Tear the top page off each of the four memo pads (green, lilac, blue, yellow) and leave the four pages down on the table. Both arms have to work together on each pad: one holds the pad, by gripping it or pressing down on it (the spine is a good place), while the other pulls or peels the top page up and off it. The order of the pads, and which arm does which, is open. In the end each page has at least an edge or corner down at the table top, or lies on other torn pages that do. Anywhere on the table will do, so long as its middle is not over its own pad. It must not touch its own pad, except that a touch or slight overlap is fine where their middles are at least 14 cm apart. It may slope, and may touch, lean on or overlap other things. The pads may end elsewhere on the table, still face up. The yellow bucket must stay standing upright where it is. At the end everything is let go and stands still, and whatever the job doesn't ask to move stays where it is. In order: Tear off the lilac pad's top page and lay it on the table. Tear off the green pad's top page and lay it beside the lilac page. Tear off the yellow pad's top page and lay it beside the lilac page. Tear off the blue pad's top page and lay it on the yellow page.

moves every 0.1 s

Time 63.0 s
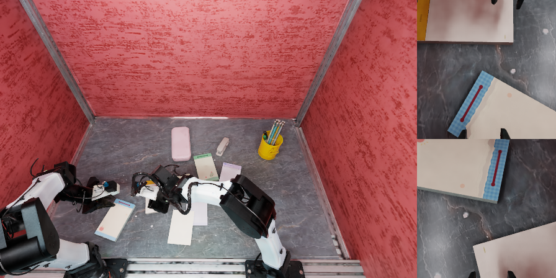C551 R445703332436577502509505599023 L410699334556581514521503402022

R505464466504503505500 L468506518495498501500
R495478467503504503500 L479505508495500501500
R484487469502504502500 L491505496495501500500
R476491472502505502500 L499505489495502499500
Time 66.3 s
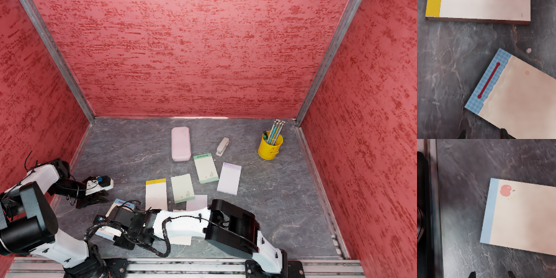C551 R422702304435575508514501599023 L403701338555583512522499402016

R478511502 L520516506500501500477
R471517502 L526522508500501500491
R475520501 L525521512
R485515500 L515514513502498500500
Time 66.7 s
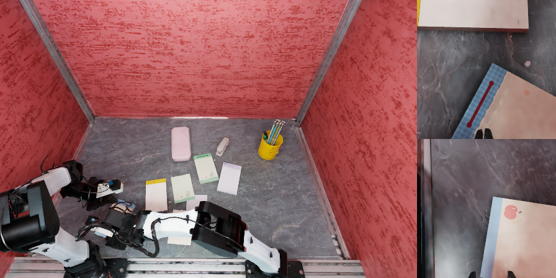C551 R413707305434575508514501599023 L410707337555583508519497402000

R492513500 L509513513503497499500
R495511500 L506513512503497499500
R495512500 L506514508502498499500
R495511501 L505511507
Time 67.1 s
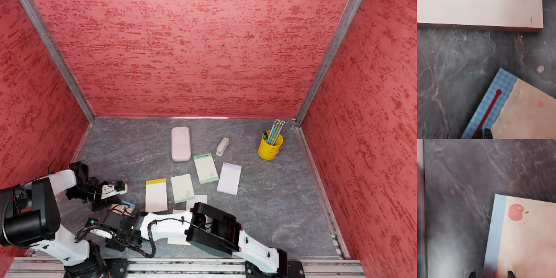C551 R412712305436577508514502599023 L412712339555583509521497402000

R495508501 L503507508
R495503501 L503505507
R495502501500499503500 L503505505
R497503501 L503505504
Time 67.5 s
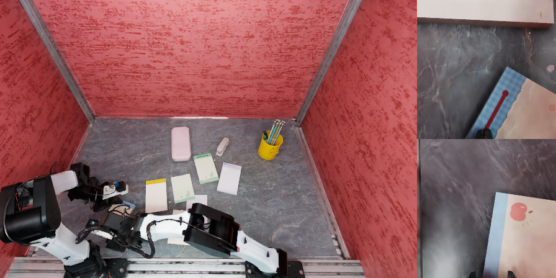C551 R412713305436576508514502599023 L412714340554583510522498402000

R499506500 L503505503
R501508500 L502507502
R503509500 L501509501
R505510500 L500508501
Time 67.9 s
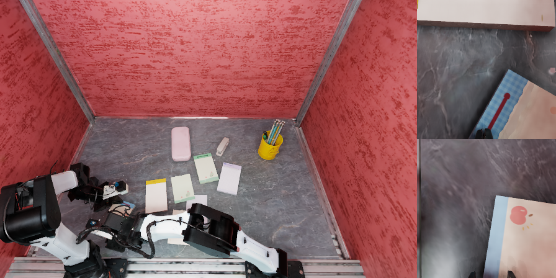C551 R411714305435575508514501599023 L412714340556582511522499403000

R504509500 L500508501
R504508500 L500508501
R505508500 L500508501
R505508500 L500508501
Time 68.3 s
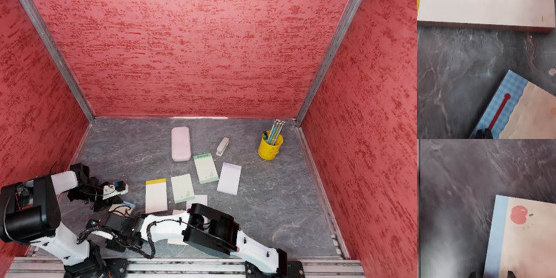C551 R411714305434575508514501599023 L412714340556582512522498403000

R505508500 L500508500
R505508500 L500508501
R506507500 L500508500
R506507500 L500508501
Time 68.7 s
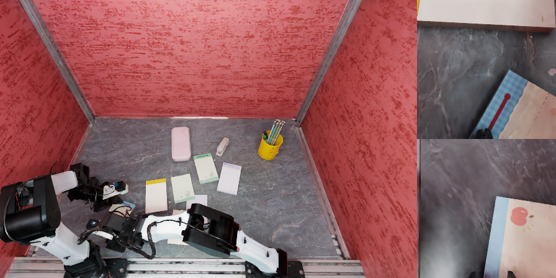C551 R410714305433574508514501599023 L412714340556582512522498403000

R506507500 L500508500
R506507499499500497500 L500508500
R507507499499500497500 L500508501
R507507499499500497476 L500508501
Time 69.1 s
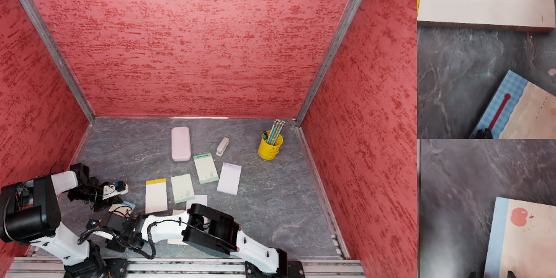C551 R410714305432573509514501599017 L412714340556582512523498403000

R507507500499500497476 L500508501
R507508496499499496491 L500508500
R507507494498498496493 L500508500
R507507494498498496493 L500508500
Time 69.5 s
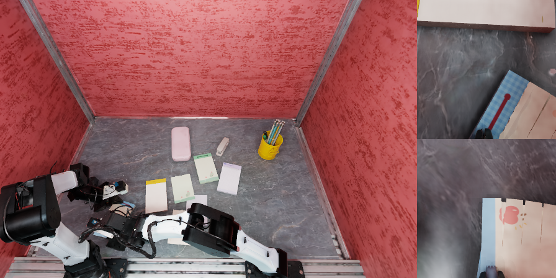C551 R410714306432573510515501599008 L412714340556582512523498403000

R507507494498498496493 L500508500
R507507494498498496493 L500508500
R507507494498498496493 L500508500
R507507494498498496493 L500508500
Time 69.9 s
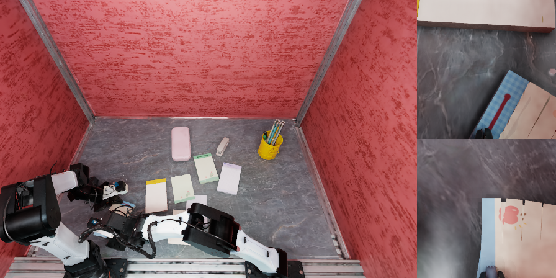C551 R410714306432573510515501599008 L412714340556582512523498403000

R507507494498498496493 L500508500
R506507494498498496493 L500508501
R507507494498498496493 L500508500
R506507494498498496493 L500508501
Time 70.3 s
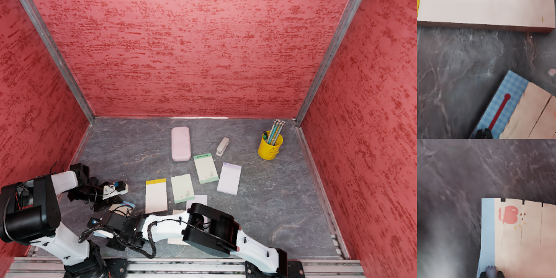C551 R410714306432573510515501599008 L412714340556582512523498403000

R506507494498498496493 L500508500
R506507494498498496493 L500508501
R506507494499498496493 L500508500
R505506495499498497493 L500508500
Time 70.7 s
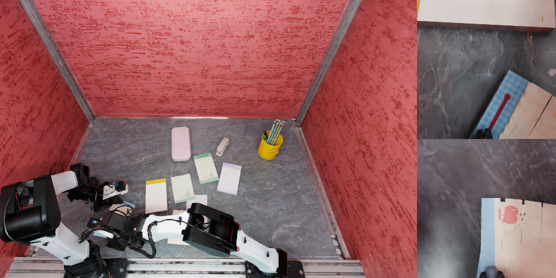C551 R410714306432573510515501599008 L412714340556582512523498403000

R505493497499498497493 L498512499
R505481500499498497493 L497515497
R505468502499498497493 L497515497
R502457505 L497514497500502503500
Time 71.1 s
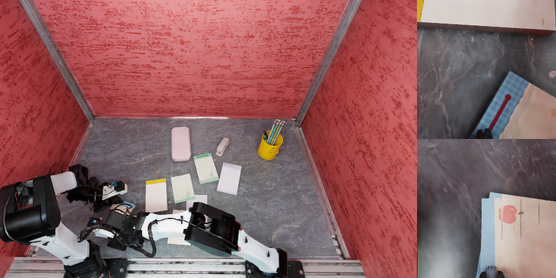C551 R413713306436577508514502599008 L412714340558580513524499403000

R501446505 L497514497499503504500
R498433505501500504493 L497514497499503504500
R494435505502501507493 L497514497499503504500
R499429507503497510493 L497514497499503504500
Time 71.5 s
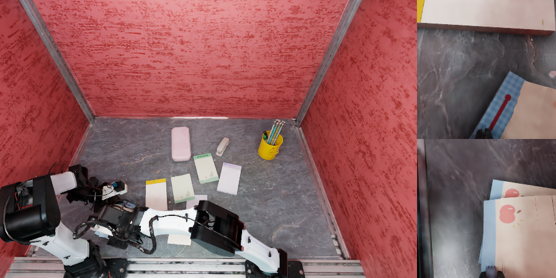C551 R417707305443582505513503599008 L412714340559580513524499403000

R506428509503494511493 L497514497499502505500
R505435510503494512493 L497514497499502505500
R513445513503490512493 L497514497499502505500
R520456514502486512493 L497514497499502505500
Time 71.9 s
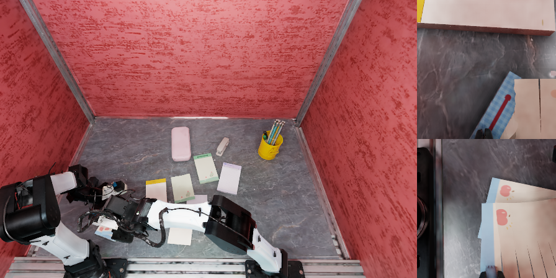C551 R424698306442581499505505600008 L412714340559580514524499403000

R522463513502484510493 L497514497499502505500
R521463513503482512493 L497514497499502505500
R522462516504481513493 L497514497499502505500
R522465514504482513493 L497514497499502505500
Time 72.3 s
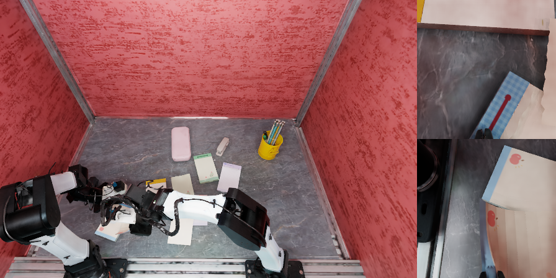C551 R436697308444581486489509599008 L412714340559580514524499403000

R522467516505481513493 L497514497499502505500
R523468516505479513493 L497514497499502505500
R521470514505480513493 L497514497499502505500
R524473515505480512493 L497514497499502505500
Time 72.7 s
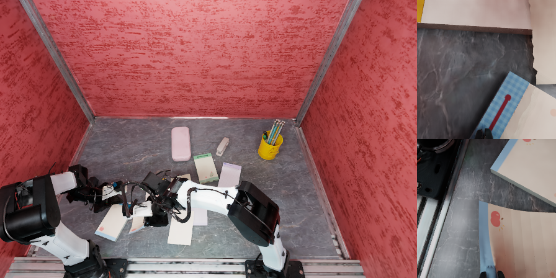C551 R447697312445580475472511595008 L412714340559580514524499403000

R527475514505478512493 L497514497499502505500
R525477512505479512493 L497514497499502505500
R528480512505479511493 L498512498498502505500
R531483510505479511493 L499509499498502505500
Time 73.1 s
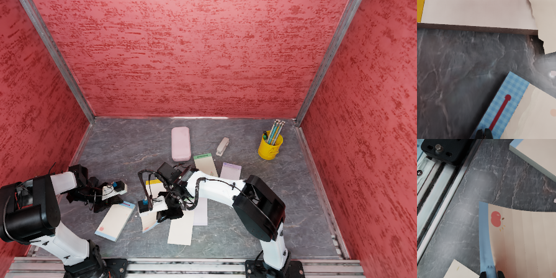C551 R459697316449578463455512589008 L412714340559580514524499403000

R532484510505479510493 L499507500499502505500
R534489509505480510493 L499495500499503505500
R534493507505480510493 L499483501499503505500
R536498506505481510493 L498471501499502505500
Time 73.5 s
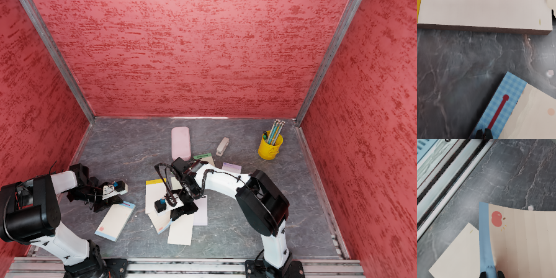C551 R471699318453576454440511579008 L412713340558581511522498403000

R524494504505485509493 L498472501500501503500
R522499503505487508493 L493469500
R522504502506488508493 L489470496
R526510500505488507493 L486467496
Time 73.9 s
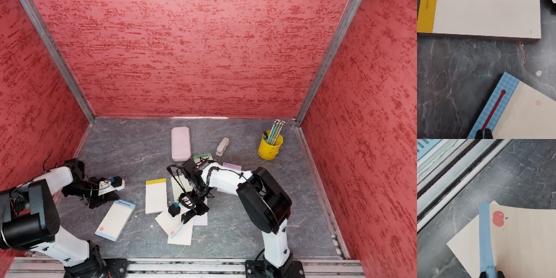C551 R481703316458574448430510571008 L410706340557581511523498403000

R520506504505491507493 L488471497
R514503507506493507493 L489474494
R511502507506494507493 L490478493
R511504506505494506493 L489478495
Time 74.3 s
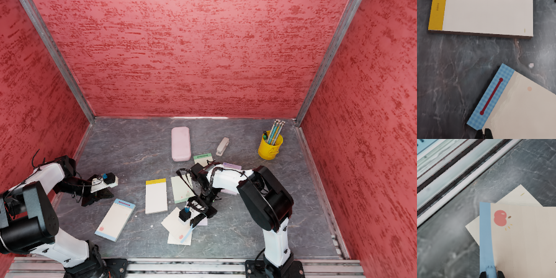C551 R488708314461573445425509566008 L407700340557581511523497403000

R509503508505495505493 L490479496501502502500
R506501509506496505493 L492482496501502502500
R505502507505497504493 L493484496501502502500
R505502507504498503493 L493485497502502502500
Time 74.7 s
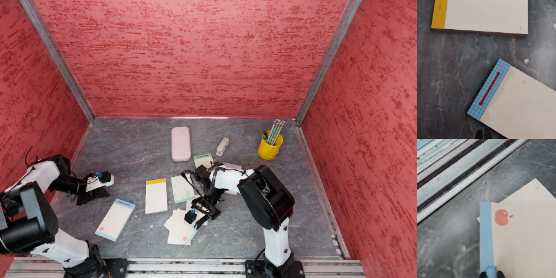C551 R491710313461573443422508563008 L405696339557581510523496403000

R504502509505498503493 L493485498502502502500
R504502511505498503493 L493485499502502503500
R504503510505498503493 L493485499502502503500
R502502510505499502493 L495487499502502502500
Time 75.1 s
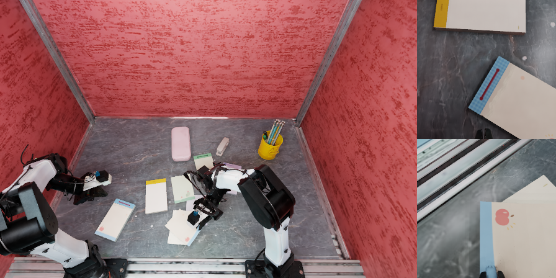C551 R493711313461572443421506561008 L403694339557581510522497403000

R501501510505499502493 L496489499502501502500
R499500511505500502493 L498491499
R498499511505500501493 L498492500502501502500
R498499511505500501493 L498492500502501502500
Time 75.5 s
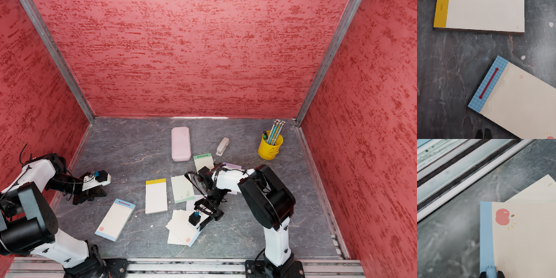C551 R494711313462572442421506560008 L403694338557581510522497403000

R498499512505500501493 L498492500502501502500
R498499512505500501493 L498492501502501502500
R497499511504500501493 L498495501
R497499508503500501493 L499498500
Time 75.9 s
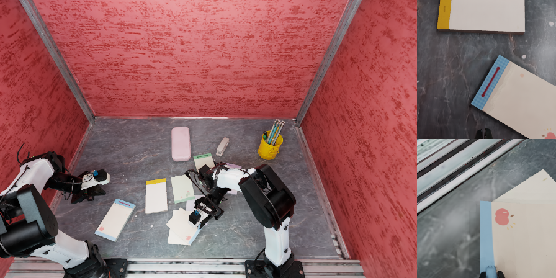C551 R494711315461573444421504561008 L402692339556582511521499402000

R497499504
hold
hold
hold
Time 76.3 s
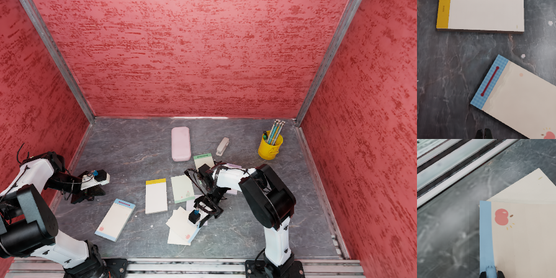C551 R493711316461574445421503561008 L402692338556582511521499402000

R500487500500500500540 L500500500500500500540
R500474499500500500540 L500500500500500500540
R501463499500500500528 L500500500500500500534
R502457496 L500500500500500500510
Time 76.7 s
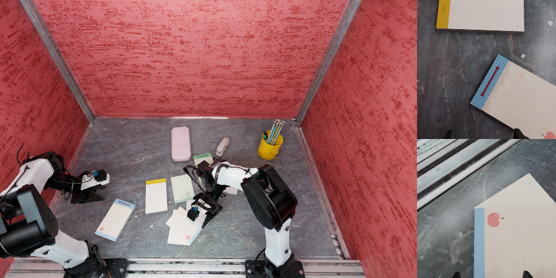C551 R492705317460574446421501561047 L402692338556582511521499402045

R504459494 L500500500500500500505
R505466492
R506473492497500498500
R506477492497500498500
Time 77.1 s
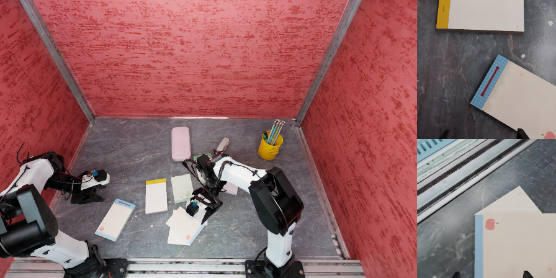C551 R492697318460574446421501561047 L402692338556582511521499402047

R505478493
R505479494
R504480494
R504481495
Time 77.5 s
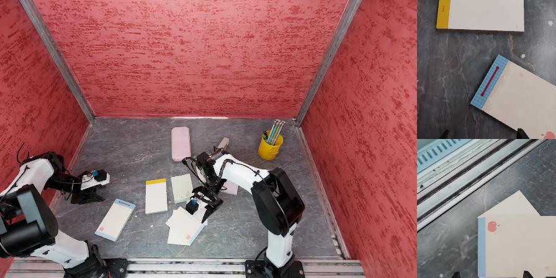C551 R492693317461574446421503561047 L402692338556582511521499402047

R504482495
R504483495
R504486495
R504489495
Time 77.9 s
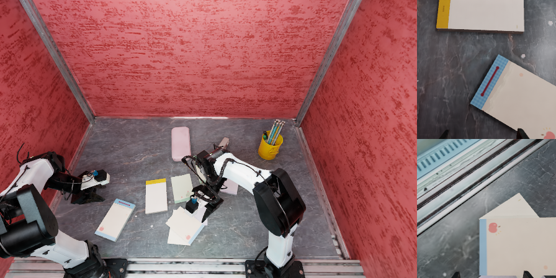C551 R492691317461574445421503561047 L402692338556582511521499402047

R504491496
R503491496
R503492497
R502495498
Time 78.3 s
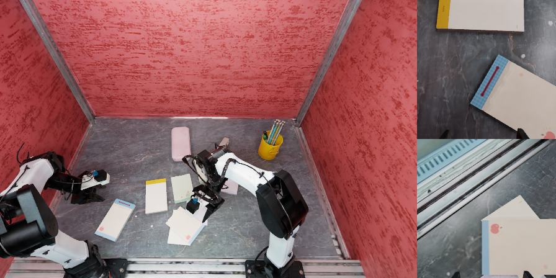C551 R493689316461574445421503561047 L402692338556582511521499402047

hold
hold
hold
hold
